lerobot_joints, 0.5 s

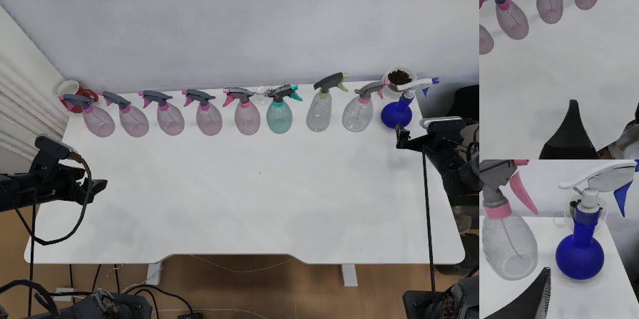R joints -24 141 -52 -26 -63 4, 468 -415 115, 92 3 -40, 4 -100 -1, 97. L joints 41 80 -39 -46 47 97, 275 380 273, 50 -26 -83, -46 -89 0, 55. Camera 2 -1 850, 47 9 -88, 0 -100 -10
{"right_j1.pos": -24.4, "right_j2.pos": 141.5, "right_j3.pos": -51.8, "right_j4.pos": -26.0, "right_j5.pos": -62.8, "right_j6.pos": 3.5, "right_grip.pos": 98, "left_j1.pos": 41.0, "left_j2.pos": 80.0, "left_j3.pos": -38.6, "left_j4.pos": -46.0, "left_j5.pos": 46.6, "left_j6.pos": 96.9, "left_grip.pos": 55}

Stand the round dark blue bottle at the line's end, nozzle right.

{"right_j1.pos": -25.2, "right_j2.pos": 139.0, "right_j3.pos": -49.4, "right_j4.pos": -27.7, "right_j5.pos": -62.1, "right_j6.pos": 3.1, "right_grip.pos": 98, "left_j1.pos": 41.0, "left_j2.pos": 80.0, "left_j3.pos": -38.6, "left_j4.pos": -46.0, "left_j5.pos": 46.6, "left_j6.pos": 96.9, "left_grip.pos": 57}
